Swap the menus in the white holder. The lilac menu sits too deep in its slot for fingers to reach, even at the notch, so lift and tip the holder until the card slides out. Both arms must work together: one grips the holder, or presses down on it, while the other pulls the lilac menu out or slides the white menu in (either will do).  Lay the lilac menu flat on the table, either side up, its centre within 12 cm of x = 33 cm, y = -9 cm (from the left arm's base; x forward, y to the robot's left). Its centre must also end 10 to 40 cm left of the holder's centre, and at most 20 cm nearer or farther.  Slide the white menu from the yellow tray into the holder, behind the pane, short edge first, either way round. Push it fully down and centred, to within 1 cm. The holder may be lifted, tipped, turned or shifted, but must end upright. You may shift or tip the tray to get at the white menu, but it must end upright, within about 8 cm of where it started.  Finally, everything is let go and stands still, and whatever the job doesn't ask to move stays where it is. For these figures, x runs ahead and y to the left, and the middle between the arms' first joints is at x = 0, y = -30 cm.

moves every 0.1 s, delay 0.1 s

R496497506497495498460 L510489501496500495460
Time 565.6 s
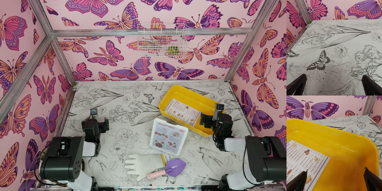C552 R606707379505544590600504493091 L441712375486543589599506513092

R492494511494490496460 L521479502492500490460
R491491514494489496460 L523473504492500488477
R489488517494486495460 L526469503491499486500
R488491516491484494460 L525481497484498484500
R490493512492486495476 L521493493484499487500
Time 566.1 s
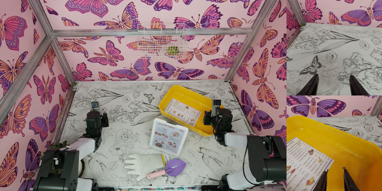C552 R603705384497550587600501503015 L449701378493548587599495511050

R488496514491483494494 L524489494484499485500
R486504514488481493500 L529488493482499483500
R488505512489484494500 L525488495486500486500
R487507513489484494500 L529488496486500484500
R485510513488482494500 L531497493483499482500
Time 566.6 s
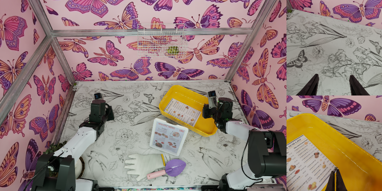C552 R599702392485558580597495522000 L459694378503562579597480513050

R483511519487480493500 L537496495481500480500
R481510521487478492500 L539494497482500479500
R480511518486477492500 L539495496481499479500
R479512516485477492500 L540495495480499478500
R478513514485477493500 L542494496480500477500
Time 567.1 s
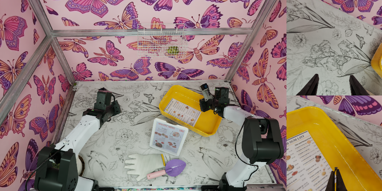C552 R594703403476570568590490543000 L472689379518573566590461518050

R476515512484476493500 L543493495480500477500
R476520509483475493500 L542493494480500477500
R477525506483475492500 L542492494480500478500
R480529499483477493500 L538492494481500479500
R483530492484479494500 L534493494483500482500
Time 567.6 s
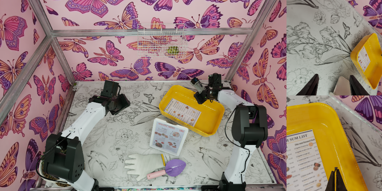C552 R587707415469581550575489565000 L487685381538577550577443528050

R486526489486483496500 L529494494486501484500
R488520489489486498500 L524495494489501488500
R488516491491488499500 L516496495492501492500
R488514493492489499500 L510497496495501495500
R488514495493490499500 L507497497497500497500
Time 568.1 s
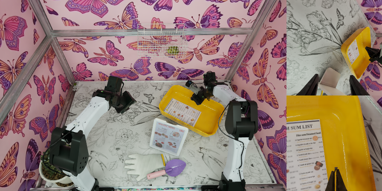C552 R585715415468588534563493578000 L494684380550577540568436536050

R489514495493490500500 L505497498
R490515494493491500500 L504497499
R490514495493491500500 L504498499
R490513494493492500500 L504497499
R490510493494494501500 L504497499
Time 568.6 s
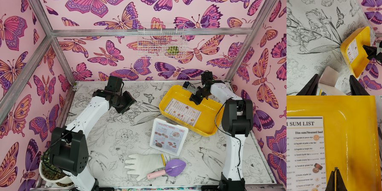C552 R583718416468590528556494583000 L495684380551577540567436538050

R491507492495495501500 L504497499
R493505492496496501500 L504498499
R493505494497497502500 L504497499
R493504495497497502500 L504497499
R493504495497498502500 L504497500
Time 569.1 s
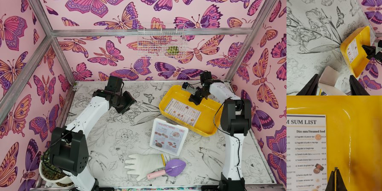C552 R582719415468591525554496584000 L495684380551577539567436538050

R493504495497498502500 L503498500
R493504495497498502500 L503498500
R493504495497498502500 L503498500
R493504495497498502500 L503498500
R494504495497498502500 L503498500
R495504497498498501500 L503498500
R498503498 L503498500
L503499500
hold
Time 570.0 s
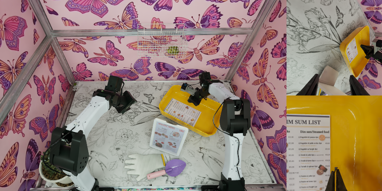C552 R581720414466591523552498585000 L495683380551576539567436538050

hold
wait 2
R497508505
R495516510
R494519511
R495519509
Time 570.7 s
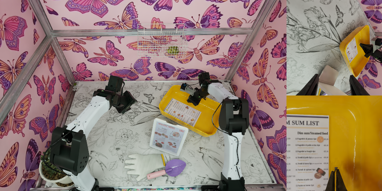C552 R580723416466591522551499586000 L496683380552577538567436538050

R497511506
R499504507
R500504505
R500505504
R499504500
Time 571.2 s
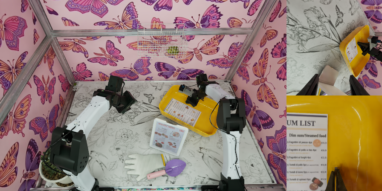C552 R579727417466591522551499586000 L496683380552576538567436538050

R497504497
R495504493
R493504488
R491504483
R489505479497501500500
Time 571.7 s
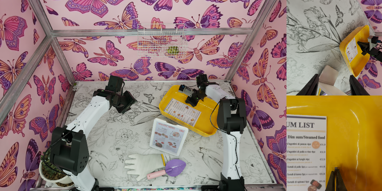C552 R578727418465590525551496586000 L496683380552576538567436538050

R488504475496501499500
R490504473496502499500
R491504471496502499500 L512501499495501494500
R493504470496502499500 L525502498490501487500
R494504470496503498500 L535503497486501482500
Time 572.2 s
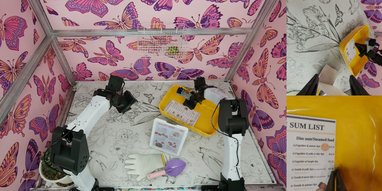C552 R573727411464590526550495587000 L498683380555575536564434540050

R494504469495503498500 L539504495484501479500
R494504469495503498500 L541501496484500478500
R495504469496503498500 L541497497485500477500
R495503469496503497500 L540496499486499477500
R496503469496503497500 L539497500487499478500
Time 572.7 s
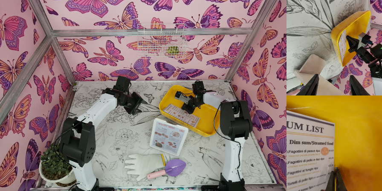C552 R570727404463589525550496587000 L511686378570568521550432553050

R497503471496503497500 L535502502490499483500
R499504474497503497500 L531506502493500487500
R501503478497503497500 L525509502495500490500
R501503480497503497500 L519510502498500493500
R502503482497503497500 L513511502499499496500
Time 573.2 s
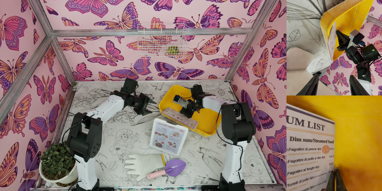C552 R567727397463590524549497587000 L523688379581557515538430561050

R502503482497503497500 L510512501
R503503483496503497500 L508512500
R503503483496503497500 L506513500
R503503483496503497500 L505514500
R503503482496503497500 L505516500
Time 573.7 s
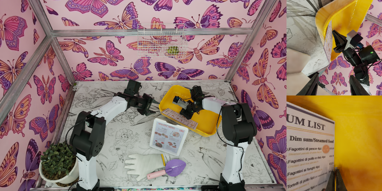C552 R566727395463589524550497587000 L527689380583554515536429561050

R503503483497503496500 L504515500
R504503485497503496500 L501513500
R505503486497503497500 L499511500
R505503487497502497500 L498510500
R506503488497502497500 L498510500
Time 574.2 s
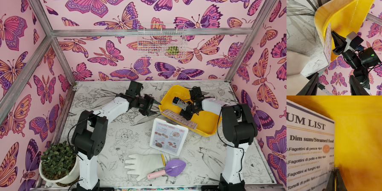C552 R565727394463590524550497587000 L529691380583554514535429561050

R506503488496502497500 L497510499
R506503488496502497500 L497511499
R506503488496502497500 L497511499
R506503488497502497500 L497510499
R506503488497502497500 L497510499
R505503489497502497500 L497510499
R505503490497502497500 L497510499
R505503490497502497500 L497510499
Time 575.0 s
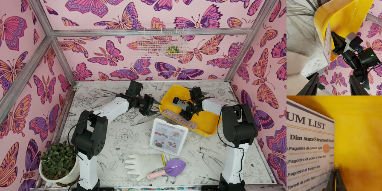C552 R565727394463590525550497587000 L529691380583554514535429561050

R505503490497502497500 L498508500
R505503490497502497500 L499504501
R505503491497502498500 L500502501
R504502493497502498500
R503502496
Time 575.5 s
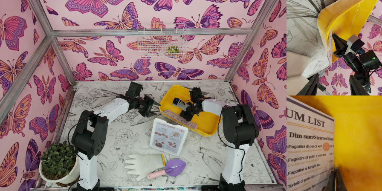C552 R566727392464590524551497586000 L529693380582555515536430562050

R503502497
R503502497
R503502497
R503502497
R502502497
R502502498
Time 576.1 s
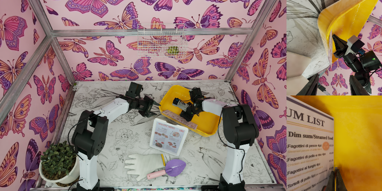C552 R566727392465591524551498586000 L529693380582555515536430562050

R502502498
R501502498
R501502498
R501502498
R501502498
R501502498
R501502498
R501502498
R501502498
R501502498
R501501498 L505509501
R501501498 L510518502500501499500
L515524503
L517525504
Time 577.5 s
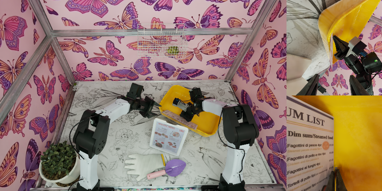C552 R566727391465591523551498586000 L530697380582555514536430562050

L518519505
L518513507503500499500
L517509507503499499500
L516506508503499499500
L513501509503499498460
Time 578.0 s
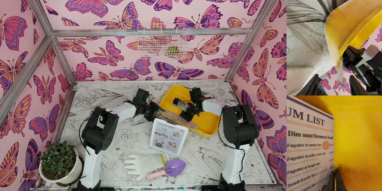C552 R566727391465591523551498586000 L537708379582556512537432563050

L511497510503499498460
L508492510504499498469
L503500504500499500489
L501501502
L501502501
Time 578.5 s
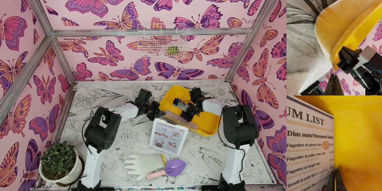C552 R567727391466591522552498586000 L540707381583553515535428560000

R507494512 L500500501
R515488522501500501500 L500498501
R520476526502499503500 L499491500
R524465530505499506500 L498485499
R519461528508498508500 L498482499
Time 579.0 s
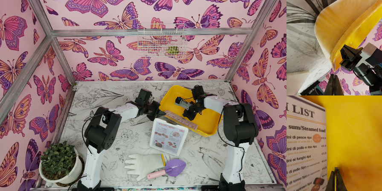C552 R572726392468593517554503584000 L540707381583553515535428560000

R517450526510496511500 L496466498
R518441523510495514500 L494450497
R521431521513497516540 L491430498
R523426519516500518540 L489414502
R511440514515499515540 L490429503503500499500
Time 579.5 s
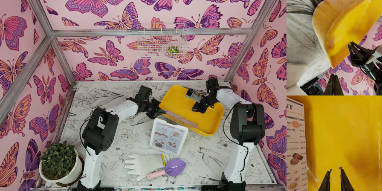C552 R585715396460590518556509582026 L540699380582556513537431563000

R502445512517500513531 L488438500
R498450512519501513524 L485450498
R499452510520503513509 L484448498
R501456514519503511500 L486452499
R505456514521505512500 L482450495503500499500
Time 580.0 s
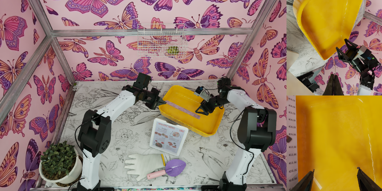C552 R590706392451584523559512580069 L538680383582556514536430562000

R505456511522507513500 L477451491504500499500
R506455506522508514500 L474444490506499498500
R506451508524508514500 L469437489511498497500
R505449509526507514500 L465437486514497497500
R504452506525507514500 L461443483514497498500
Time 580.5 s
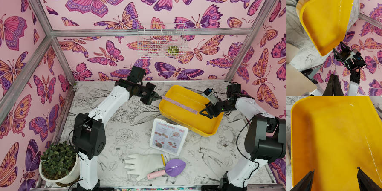C552 R594702386446576536568514572069 L530668382581555518535429561000

R502456511523504510500 L470461487510498500500
R499454508523503511500 L469469488510497501500
R496453503524502512500 L467473487511496502500
R495453493524502514500 L461469484512495502500
R497454500523500511500 L469466488512497500500
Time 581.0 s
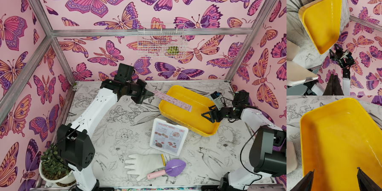C552 R595698378441565547573518566069 L519657377580553527532423555000

R492452498524499512500 L469464488515497501500
R487454491525497514500 L469470487516498503500
R485456485524497514500 L468475487515497504500
R484454482524495514500 L466471487518497505500
R484454481525494514500 L466471486519498506500
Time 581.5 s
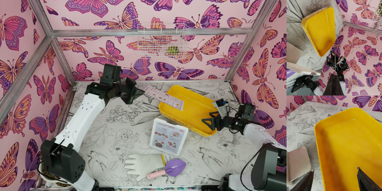C552 R591694368434551555572523565069 L508648374578550538532416544000

R482458476524493514500 L465473485520498507500
R479462474523491514500 L462472484522498508500
R478464475523490512500 L459472483524498510500
R483466483521490509500 L466474486521498508500
R481470485519489508500 L467474485522499510500
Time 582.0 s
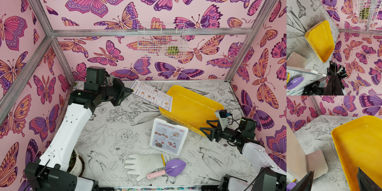C552 R584691354425532557565530570069 L495641369572546552537411527000

R478473484518487507500 L466476485524499512500
R475478479517486506500 L465478485525500515500
R473479478517485506500 L467478485526501518500
R473479477517484506500 L472479486526502519500
R474481476516483506500 L475485487524502520500
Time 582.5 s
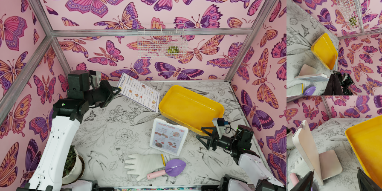C552 R576693345416522550555535576069 L483634365565540564549413505000

R482478484516487504500 L482490490517502515500
R484478485516488503500 L483488491517502515500
R485479485516488503500 L483487491517502515500
R485481485516488503500 L482487490516501515500
R489480491515490502500 L482486488517501515500
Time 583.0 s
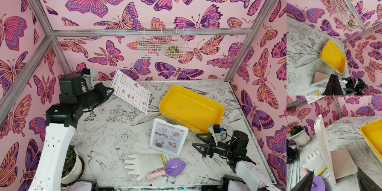C552 R569695337410516541544538582069 L477633363560539570563424488000

R494478497516493501500 L483486488517501515500
R496476501516494500500 L484488489516501514500
R497477501516495500500 L487488491514501512500
R497478501515495500500 L488488492513501512500
R497478501515495500500 L489488493513501512500
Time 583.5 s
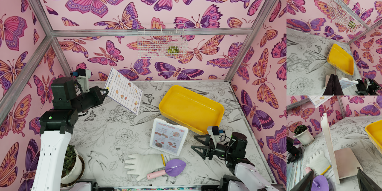C552 R567695335409514538541538583069 L472632360556537574573436478000

R497478501515495499500 L488488492514501513500
R497479501515495499500 L488488491514501513500
R497479501515495499500 L490488492512501510500
R497479501515495499500 L493487494510501507500
R497479501515495499500 L496488495508501505500
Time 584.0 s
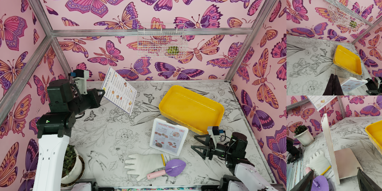C552 R567695335409514538541538583069 L469632359552537577580447471000

R497479501515495499500 L498489495507501503500
R497480501515495499500 L498489495506500502500
R498480501514495499500 L498489495506500502500
R498481502514495499500 L498487495506500502500
R499482502513496499500 L498487495506500502500
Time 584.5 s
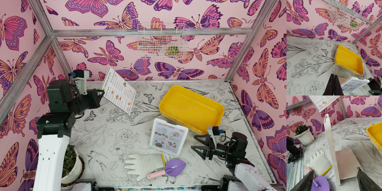C552 R567694335408513537539537584069 L468632359552537577580449470000

R499482503512497499500 L498487495506500502500
R499483504512497499500 L498487495506500502500
R499483504512497499500 L498487495506500502500
R499483504512497499500 L498488495506500501500
R499483504512497499500 L498490497505500501500
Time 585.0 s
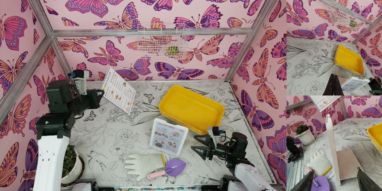C552 R567694334408513537539536585069 L468631359552536577581450469000

R499483504511497499500 L499493499503500500500
R499484503510497499500 L500496501
R500485503510498499500 L500497501
R500486503510498499500 L500497501
R500486503509498499500 L500497501
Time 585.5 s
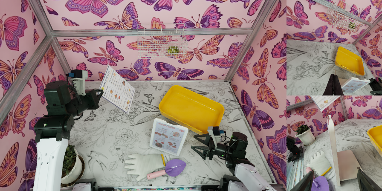C552 R566693334408512536538534586069 L468630358551534579581451468000

R500487504509498499500 L500497501
R500487504509498499500 L500497501
R500487504509498499500 L500497501
R500487504509498499500 L501497501
R500487504509498499500 L501497501
R500488503508499499500 L501498500
R500492502506499499500 L501498500
R500496501504499500500 L501498500
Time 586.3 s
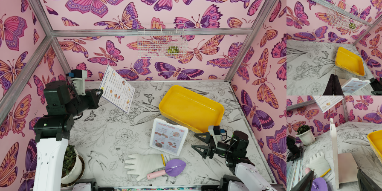C552 R566690335407511536537530588069 L468630358551534579581451468000

R500497501 L501498500
R500498501 L501498500
L501498500
L501498500
hold
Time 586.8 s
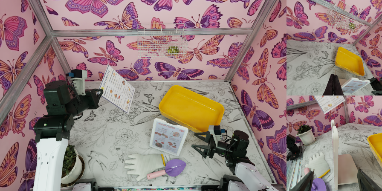C552 R566689335407510535536526589069 L468630358552534579581451468000

hold
hold
hold
hold
R486503503499501500500 L496500498504501507500
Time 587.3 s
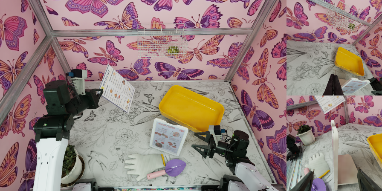C552 R566689335407509535536526589069 L468629358552534579581451468000

R473504506499502500500 L491500497508502514500
R466506511499504500500 L487500495512502521500
R470504520500508500500 L485500493514503524500
R475500527503511500500 L485501491515503526500
R477497529505511500500 L483504492514502527500
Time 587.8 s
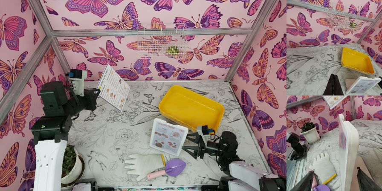C552 R553693335405512528530531590069 L465628357548533581587470460000

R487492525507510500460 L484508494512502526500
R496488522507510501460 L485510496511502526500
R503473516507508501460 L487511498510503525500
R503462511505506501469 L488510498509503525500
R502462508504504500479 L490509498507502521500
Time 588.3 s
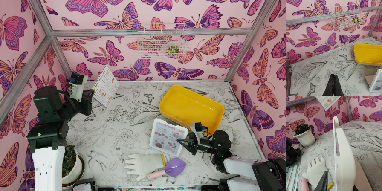C552 R548691340406511533535529589017 L460628355542531585589503454000

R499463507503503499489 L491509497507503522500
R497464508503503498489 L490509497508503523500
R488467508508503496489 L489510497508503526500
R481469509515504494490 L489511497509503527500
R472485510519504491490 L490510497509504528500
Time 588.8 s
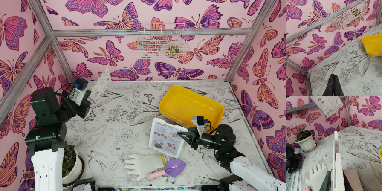C552 R546677340407510534536524590012 L456628354539531587581533452000

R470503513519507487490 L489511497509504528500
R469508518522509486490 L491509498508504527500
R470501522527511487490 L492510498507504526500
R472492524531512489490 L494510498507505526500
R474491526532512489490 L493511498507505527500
